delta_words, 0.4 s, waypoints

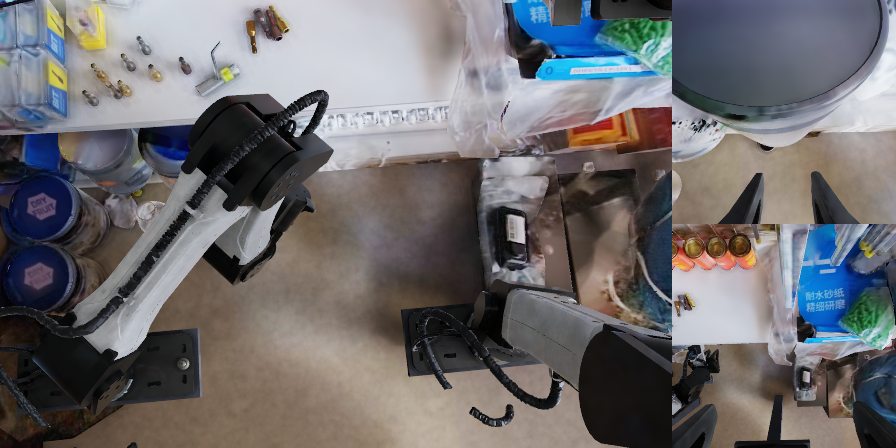R 236 404 288, -4 89 46, 100 1 7, 94. L -88 926 266, -4 72 69, 100 -2 7, 34. Camera 1021, 4 98 21, 100 -4 0

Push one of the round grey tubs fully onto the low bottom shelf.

R right 0 L left 3 up 1 away 3 ccw 1 close 1
